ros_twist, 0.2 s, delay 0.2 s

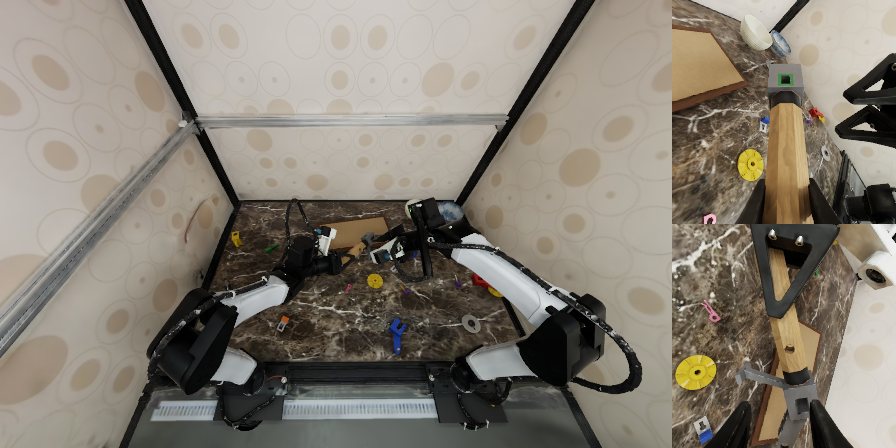R 326 -75 218, 29 65 -70, 70 36 62, 40. L 313 20 174, 39 -87 -31, -50 -48 72, 28. Camera -55 64 799, 63 -1 -77, -1 -100 0

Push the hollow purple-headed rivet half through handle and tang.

right_twist: {linear: {x: -0.058, y: -0.058, z: -0.030}, angular: {x: 0.09, y: 0.31, z: -0.61}}
right_gripper: {position: 0.040}
left_twist: {linear: {x: -0.004, y: 0.000, z: -0.003}, angular: {x: 0.00, y: 0.00, z: 0.00}}
left_gripper: {position: 0.000}
